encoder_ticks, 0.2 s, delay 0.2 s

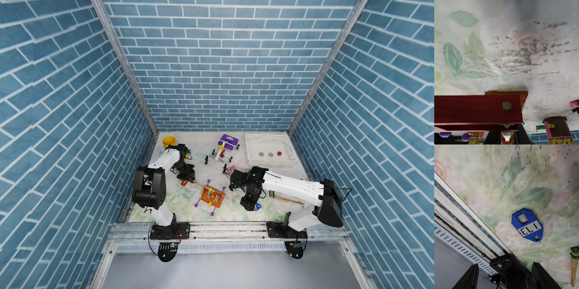R joints 59 86 67 -77 -4 4, 102 -104 116, -12 -6 -99, 82 -57 -7, 59. L joints -7 96 68 -69 23 -68, 247 208 88, -18 -37 -91, 89 -45 1, 15. Camera -138 74 864, 65 -1 -76, -1 -100 1
2724,3021,2806,1170,2003,2091,59,1967,3143,2816,1258,2309,1271,15

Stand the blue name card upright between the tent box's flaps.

2736,3029,2733,1232,2075,1868,68,1967,3143,2816,1258,2309,1271,0
